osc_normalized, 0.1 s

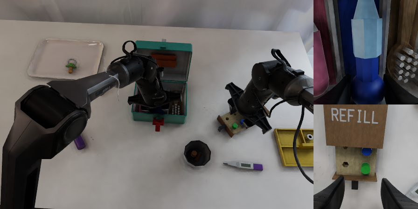R 324 -227 82, 2 -2 -100, -85 -52 -1, 45. L 361 15 34, -6 -24 -97, -3 -97 24, 37. Camera 6 10 693, 50 2 -87, 5 -100 1

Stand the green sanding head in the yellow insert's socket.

[0.000, 0.000, -0.018, 0.000, -0.004, 0.005, 0.12, 0.000, 0.000, 0.000, 0.000, 0.000, 0.000, 1.00]
